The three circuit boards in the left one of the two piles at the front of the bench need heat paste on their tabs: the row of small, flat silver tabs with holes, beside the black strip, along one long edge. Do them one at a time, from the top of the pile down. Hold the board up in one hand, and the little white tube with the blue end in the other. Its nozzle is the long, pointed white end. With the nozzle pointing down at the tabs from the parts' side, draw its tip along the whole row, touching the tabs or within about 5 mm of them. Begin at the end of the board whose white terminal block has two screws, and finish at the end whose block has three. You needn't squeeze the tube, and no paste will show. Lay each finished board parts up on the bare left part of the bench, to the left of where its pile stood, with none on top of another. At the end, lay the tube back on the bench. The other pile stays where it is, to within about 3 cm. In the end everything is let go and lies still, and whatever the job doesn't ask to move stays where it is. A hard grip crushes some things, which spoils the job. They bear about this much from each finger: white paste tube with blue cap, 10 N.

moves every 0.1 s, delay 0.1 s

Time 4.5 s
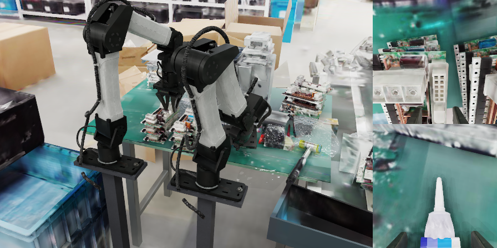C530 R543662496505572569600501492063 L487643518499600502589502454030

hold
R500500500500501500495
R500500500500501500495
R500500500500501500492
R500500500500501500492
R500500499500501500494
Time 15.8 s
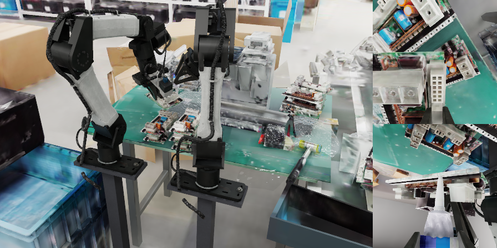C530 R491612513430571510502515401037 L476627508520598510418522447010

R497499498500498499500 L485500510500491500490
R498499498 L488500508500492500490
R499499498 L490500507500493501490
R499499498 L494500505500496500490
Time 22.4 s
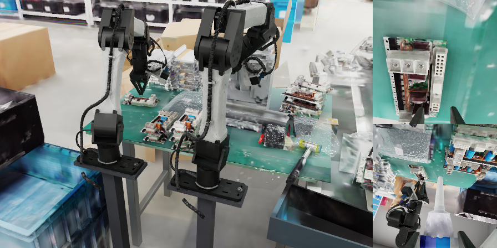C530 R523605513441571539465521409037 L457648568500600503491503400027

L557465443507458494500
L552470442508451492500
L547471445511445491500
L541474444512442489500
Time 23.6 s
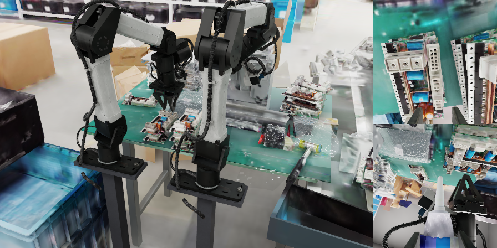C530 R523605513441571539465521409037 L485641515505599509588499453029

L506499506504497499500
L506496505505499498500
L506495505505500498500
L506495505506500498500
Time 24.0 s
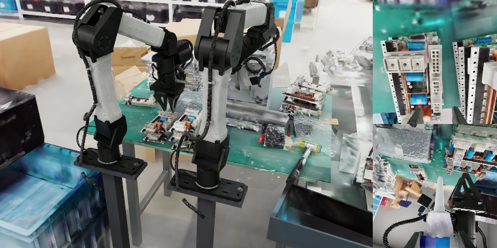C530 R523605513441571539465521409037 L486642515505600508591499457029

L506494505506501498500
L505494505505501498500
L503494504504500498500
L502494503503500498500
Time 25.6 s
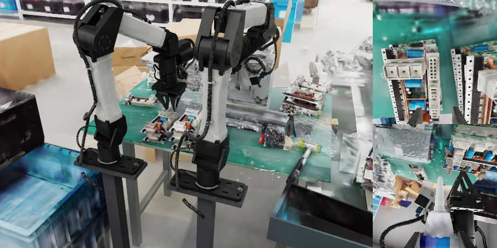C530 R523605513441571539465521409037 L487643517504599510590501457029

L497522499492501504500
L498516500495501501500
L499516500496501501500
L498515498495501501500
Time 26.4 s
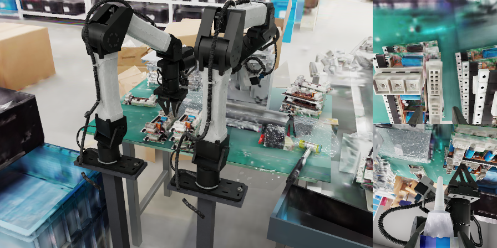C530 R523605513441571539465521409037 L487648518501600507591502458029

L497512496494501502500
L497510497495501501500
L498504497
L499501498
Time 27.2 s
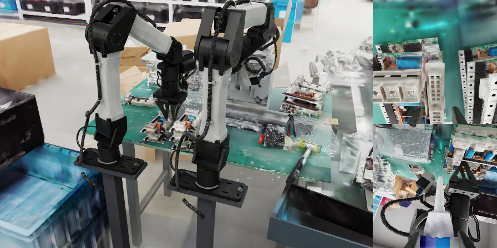C530 R523605513441571539465521409037 L486651517499600502590501457029

L500500500500500500471
L500500500500500500471
L500500500500500500488
L500500501501500500490
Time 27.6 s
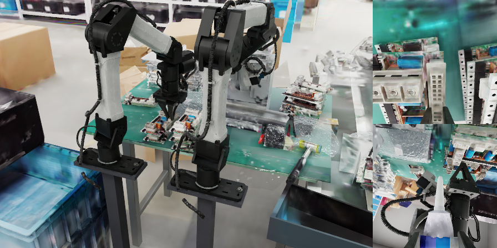C530 R523605513441571539465521409037 L486651517499600501590501457010

L500500501501500500491
L500500500500500501490
L503484504501500500491
L507469508503500499491
L507445508505501497491
L506426506506503495491
L498419493506516496491
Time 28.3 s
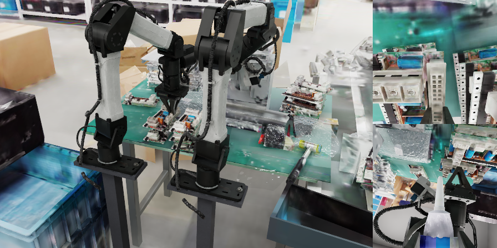C530 R523605513441571539465521409037 L489644520501600504590500457010

L490416481505528497491
L482444468502543501491
L478473461499554505491
L486490466502561504491
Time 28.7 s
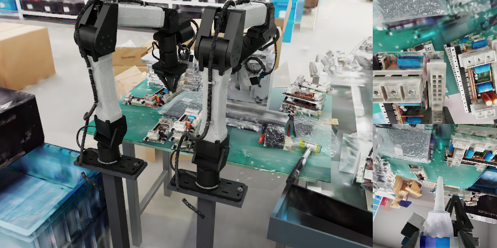C530 R523605513441571539465521409037 L487625518507599509576501435010

L498495474506566501491
L506491478509569498491
L510488479511570496491
R498500500 L511488477513570495491
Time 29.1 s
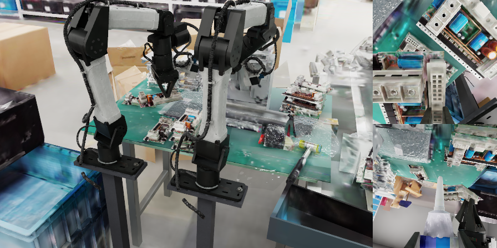C530 R523605513441571539465521409037 L484626509506600505525504403010

R495500501500498500500 L512490477513570495491
R489501501499496500500 L513491476513569494491
R483502502499494501500 L515491475513569494491
R474504502498490501500 L516491474514569494490
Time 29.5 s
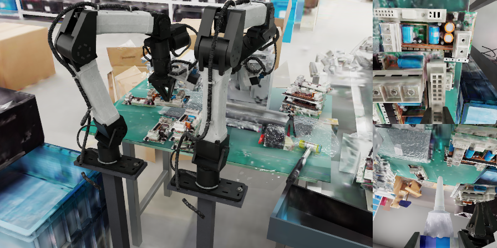C530 R523605513441571538466521408037 L486626502512599507460511409010

R468506502497488501500 L516491473514569493490
R465508501497487501500 L515491475513562493490
R465509500496487502500 L513491477512555493490
R470510499496489502500 L512491482510543493491
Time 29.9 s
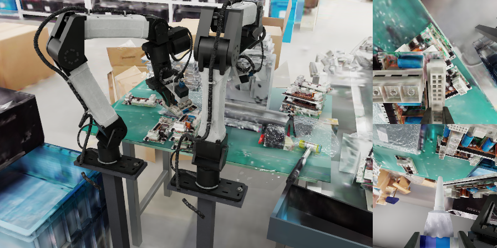C530 R513605513436571530477520405037 L488626494518598506414518452010

R475510500496490501500 L511491485508534493491
R482510500496493501500 L510496492504521496491
R486510501496495501500 L510502495500513499491
R492509501496497501500 L509501497499507498491
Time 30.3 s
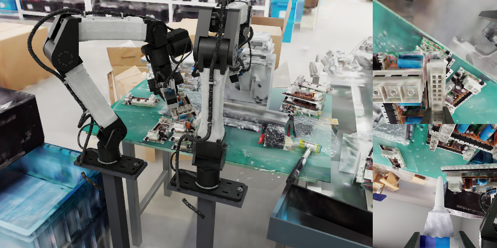C530 R505606513433571523486519403037 L489627490520598505404520481010

R495509502496498501500 L508500497499505498491
R497508502496499501500 L508496497500503496491
R497508502496499501500 L507495497500503496491
R497508502497499501500 L507495497500502496491
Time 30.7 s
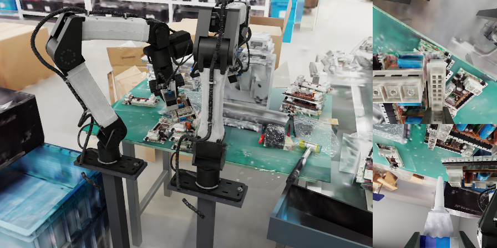C530 R505606512433571522487519403037 L489628490518598503403518484010

R497508502497499501500 L507495497500502496491
R497507502497499501500 L506495497500502496490
R498504502 L505495498500501497490
R499502501 L503496499
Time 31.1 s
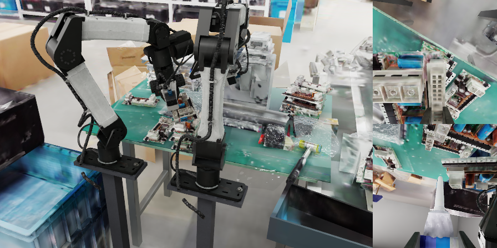C530 R504608513432571520488516402037 L490628489520598502403520486010

L502496500
L501496501
L501496501
L501496501
L501497501
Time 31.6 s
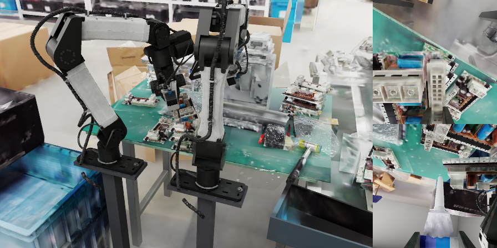C530 R504608513432571519488515402037 L491628489520598502403520486010

L501497501
L501497501
L501498501
L501498501
hold
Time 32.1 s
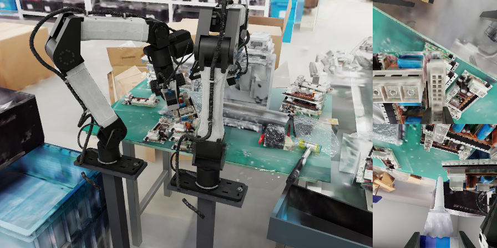C530 R504608513432571519488515402037 L491627489521598502403521486010

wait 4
R498503503 L499500502
R496507505 L498500503500498500490
R495509507 L498500504
R496509508 L498500504499498500490
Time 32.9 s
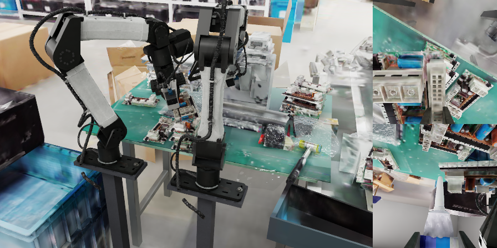C530 R503610513432571518489514402037 L491627489521598502403522486010

R498506509 L498500504
R500504508 L497500504
R501502507 L498501502
R501502505 L498501502
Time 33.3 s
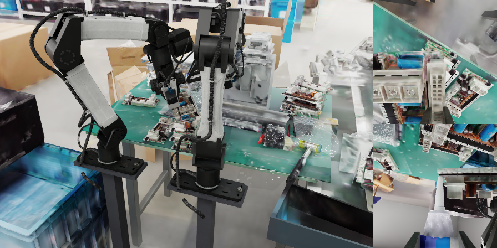C530 R501611514432571518489514402037 L491627490522598503404522485010

R501502504 L498501501
R501501504 L498501501
R501500504 L498501501
R501500503
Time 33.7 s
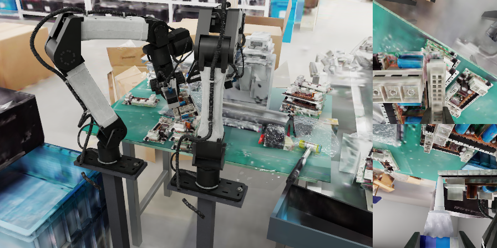C530 R501612514432571519488515402037 L491627490522598503404522484010

R501500502
hold
hold
hold
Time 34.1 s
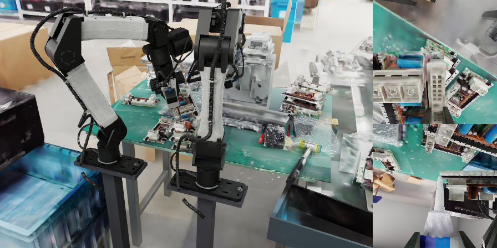C530 R502612515432571519488516402037 L491627491522597502404522485010

R499501501 L498501502499498501490
R498501500500499500500 L497501504499497501490
R495500500500498500500 L495501508500494501490
R493500499500497500500 L493502511500493501490
R491500498500496500500 L490502514499491501490
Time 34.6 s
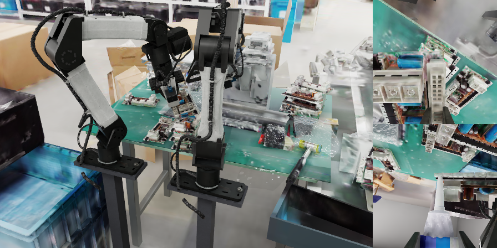C530 R501612515432571519489516402037 L490626492523597503404523481010

R489501498500495500500 L489502516499489501490
R488500497500495500500 L488502516499489501490
R488501497500495500500 L487502516500489501490
R490500497500496500500 L486502516500489501490
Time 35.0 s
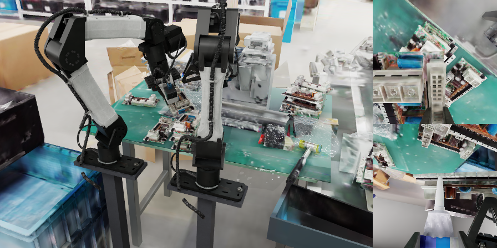C530 R497612514431571516494516401037 L486626498522597506407523470010

R491500497500496500500 L486502515500489501490
R491500497500496500500 L485502515500489501490
R491500497500496499500 L485502515500489501490
R492501497500496499500 L484502514499488501490
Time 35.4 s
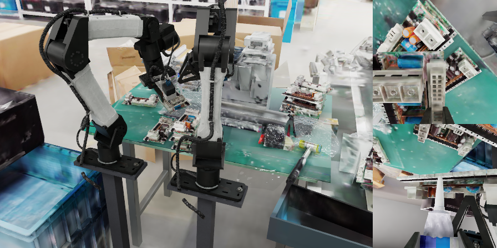C530 R494612513430571513498516401037 L482626502521597508411523460010

R493500497500497499500 L484502514499489501490
R495500498500497499500 L483502513499489501490
R495500498 L483502513500489501490
R496500498 L484502511499489501490
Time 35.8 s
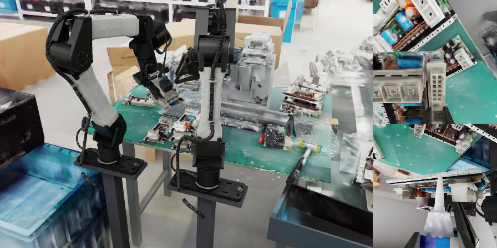C530 R491612513430571510502516401037 L476626508520597511418523447010

R497500498500498499500 L485502510499490501490
R498501499 L487502508499491501490
R499500499 L489502507499493501490
R499500499 L492502504499495501490
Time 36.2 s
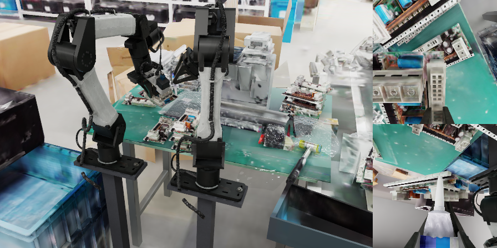C530 R490612512430571509503516401037 L472626511519597513424523439010

L494502503499496501490
L497502501
L498502501
L499502500
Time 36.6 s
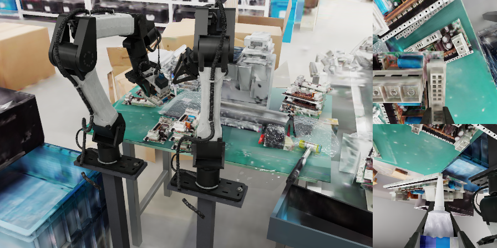C530 R490612512430571509503516401037 L470626512518597514427523436010

L499502500
L499502500
L499502500
L499502500
L499502500
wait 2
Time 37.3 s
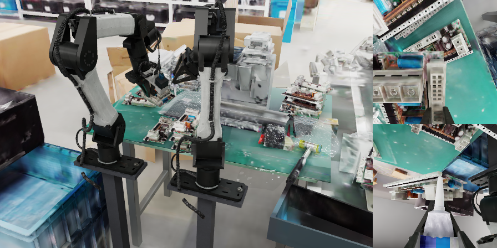C530 R489612512430571509504516401037 L470627513518597513427522436010

hold
hold
R506494501500502500500
R512487503500504500500
R528477506502510500500 L498498509501496500490
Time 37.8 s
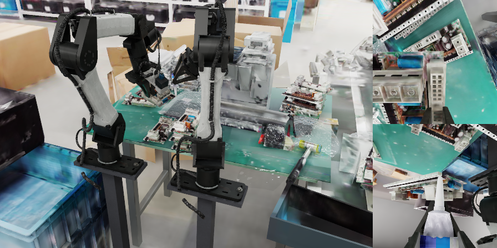C530 R490612512430571509504516401037 L470627513518598513427522436010

R543470507503515500500 L497496519502493500490
R556471501503520499500 L490499540501485502490
R558473494504520499500 L484503556500478503490
R555475486505519498500 L473518564497472505490
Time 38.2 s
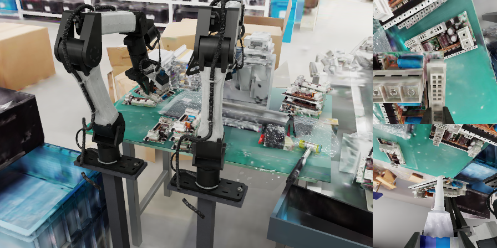C530 R504605516434571524486521403037 L468626519516598513433520429010

R551474482506518497500 L467529566496469505491
R538478483505513497500 L462537559496470505491
R526483486504509498500 L460539554497472505491
R514504493499504501500 L463539544499476505491
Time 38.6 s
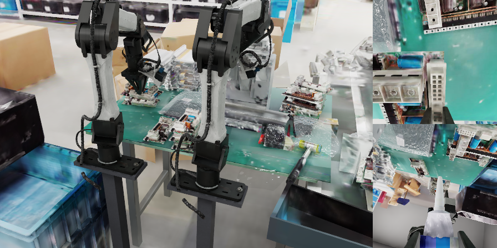C530 R520600514442571541467525409037 L457636538507600507458509410010

R508521499495501503500 L465539538499478505490
R504521499495500503500 L475544515497485504490
R504518500496500503500 L484550497494491503490
R505509501 L492541490496496502490
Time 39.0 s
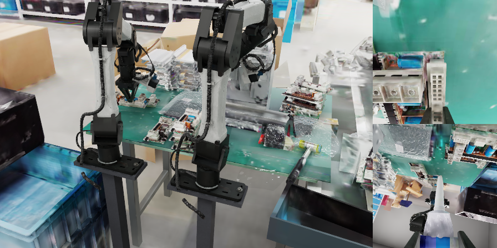C530 R522603513442571539464521409037 L447649547502600503478503402010

R505504501 L496533488496498502490
R505504501 L497520494
R504504501 L497512498
R504504501 L497510495
